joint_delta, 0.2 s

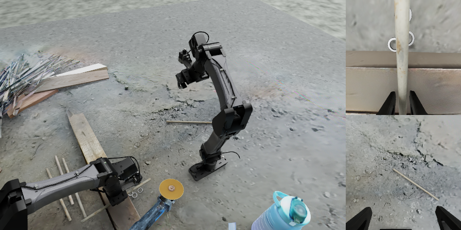R joints -13 77 102 -86 -6 -12, 275 -441 345, 49 1 -87, 2 -100 0, 92. L joints -81 116 90 -65 0 4, 62 31 74, 1 3 -100, -100 -8 -1, 21. Camera -294 -22 902, 58 -34 -74, -51 -86 0

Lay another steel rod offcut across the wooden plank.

L500500500500500500506
